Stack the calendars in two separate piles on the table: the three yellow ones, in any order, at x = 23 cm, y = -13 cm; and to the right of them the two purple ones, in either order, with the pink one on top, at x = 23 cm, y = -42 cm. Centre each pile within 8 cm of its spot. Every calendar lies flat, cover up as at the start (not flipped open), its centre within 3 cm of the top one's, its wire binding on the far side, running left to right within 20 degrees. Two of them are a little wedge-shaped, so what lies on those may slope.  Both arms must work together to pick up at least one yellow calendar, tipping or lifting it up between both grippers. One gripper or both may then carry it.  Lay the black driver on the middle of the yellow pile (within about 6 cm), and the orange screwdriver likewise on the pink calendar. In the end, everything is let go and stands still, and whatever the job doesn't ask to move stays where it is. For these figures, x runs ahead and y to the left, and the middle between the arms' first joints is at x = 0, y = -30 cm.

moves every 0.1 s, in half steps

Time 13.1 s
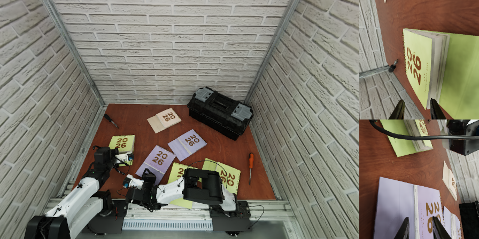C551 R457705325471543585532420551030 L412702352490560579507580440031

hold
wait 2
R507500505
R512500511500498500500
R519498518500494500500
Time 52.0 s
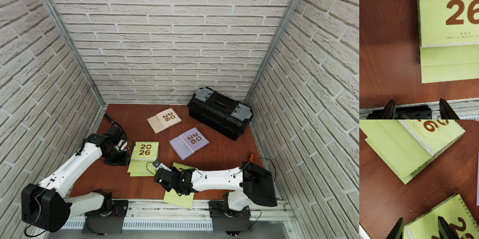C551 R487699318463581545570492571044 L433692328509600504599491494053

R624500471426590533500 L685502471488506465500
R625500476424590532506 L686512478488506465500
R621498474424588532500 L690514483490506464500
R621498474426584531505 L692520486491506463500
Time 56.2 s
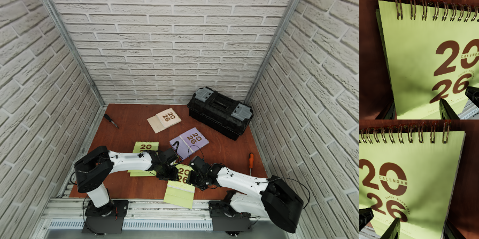C551 R520716313464593507590537479053 L496716317537592490591462482053

R479496513502502506500 L522500504
R479496513502502506500 L522498504503502495500
R479492513502502506500 L522494504503502495500
R479488513504502507500 L522490504503502495500
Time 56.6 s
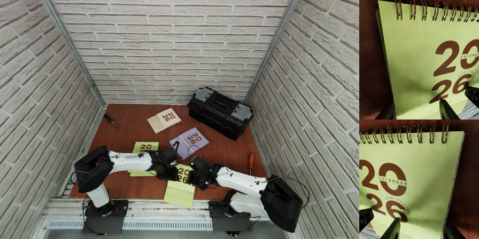C551 R520717313464593507591537479053 L496716317537592490591462482053

R481480511504500507500 L522484504503502495500
R481474511504500507500 L522478504503502495500
R481462511504500507500 L522466504503502495500
R479450513504500507500 L522454504503502495500
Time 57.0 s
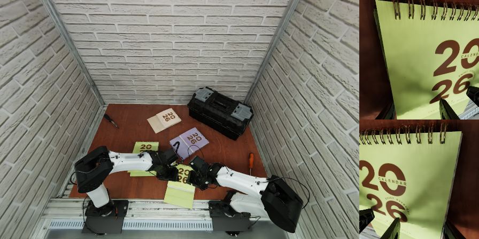C551 R521715312464593507591536479053 L496716316536593489591463482053

R479440513505500509500 L522440507503500495500
R481434511504500507500 L523428511503500492500
R478436511504500507500 L523418514506500489500
R476436513504500507500 L519412515508500488500
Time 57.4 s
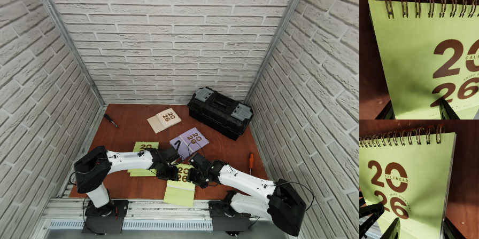C551 R520708313464593507591537479053 L495712316532594487592466482053

R468438518504498507500 L508410522508498485500
R460436524504496507500 L501410528508496485500
R447440533504494507500 L489414536508494485500
R439448537502492506500 L480416541508494485500
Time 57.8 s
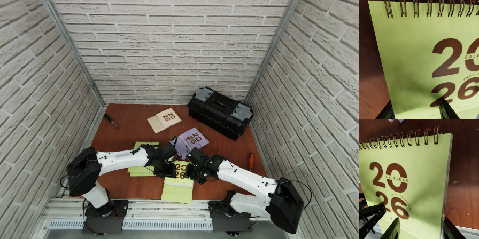C551 R516701316464593507591537480053 L491705318533594489593466486053

R431462542501488507500 L470430545508494485500
R423474546501486507500 L464442544507494486500
R415482548499484508500 L456454547505494485500
R406482553499482511500 L446464545504494486500
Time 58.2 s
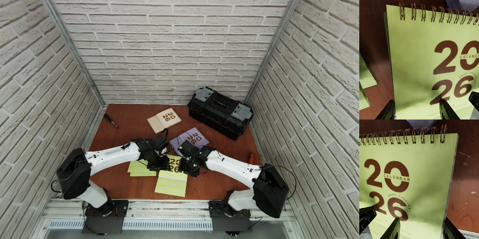C551 R508700323467594504593533483053 L483701326535593493593465493053

R395478560500482516500 L436472543501496489500
R390476562500482516500 L431474542499498490500
R388478564500484516500 L428474542499500490500
R388480564498484515500 L426476541499502490500
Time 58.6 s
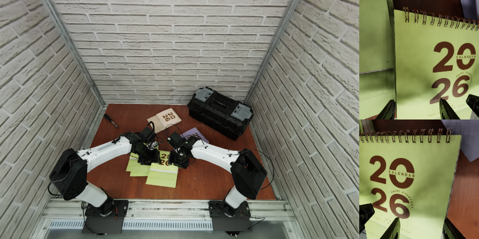C551 R496700331466594500593534488053 L471700333535593494594465501053

R388482561495486515500 L427476538498504489500
R393484557492486512500 L428478536496504490500
R399486551491486511500 L435476538495506488500
R405488546489486509500 L442476540495506488500
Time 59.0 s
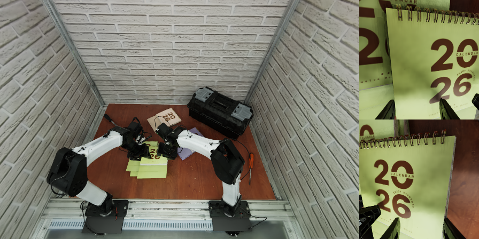C551 R479699343463593497593536493053 L455701341535593492593465508053

R415494540487486509500 L449478542495506488500
R421496535485488508500 L454478538497506487500
R432504528485488508500 L461482534497506487500
R435508523485490508500 L465488530497506487500
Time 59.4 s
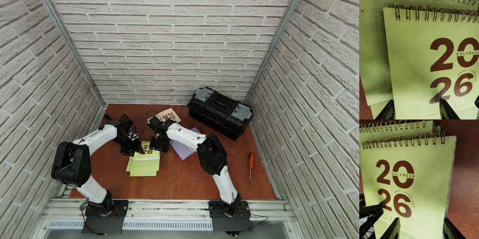C551 R468699351463593492593537496053 L444702348536593490593465512053

R447512515484490506500 L476488524495506488500
R451510511486492505500 L483488520496504490500
R463508503487492506500 L493484514498504489500
R470504497490494506500 L499482511499504487500
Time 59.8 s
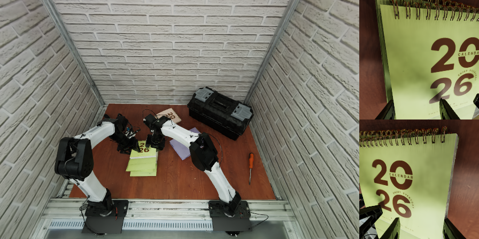C551 R463701355464592488593536497053 L439703351536593488593465513054

R478508493491494508500 L507486508501504489500
R481512493492496507500 L511492506501504489500
R482518495494496508500 L512496505502504490500
R483522493494498508500 L510498505502504490500
